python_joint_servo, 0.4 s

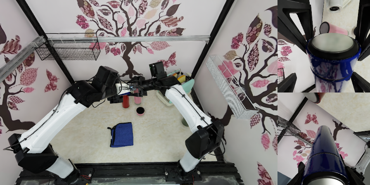R joints 23 98 100 -41 -52 111, 357 -14 334, 14 91 -40, -83 -11 -54, 63. L joints -42 97 112 -57 -16 55, 357 38 342, 71 -27 -65, -69 -11 -71, 90. Camera -58 -56 798, 64 -1 -77, -2 -100 0
right.servo_j([0.394, 1.719, 1.753, -0.716, -0.912, 1.939])
right.gripper.move(0.063)
left.servo_j([-0.735, 1.690, 1.951, -1.003, -0.276, 0.962])
left.gripper.move(0.090)

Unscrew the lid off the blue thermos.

right.servo_j([0.394, 1.711, 1.755, -0.706, -0.930, 1.929])
right.gripper.move(0.022)
left.servo_j([-0.773, 1.642, 2.071, -1.216, -0.282, 0.871])
left.gripper.move(0.091)
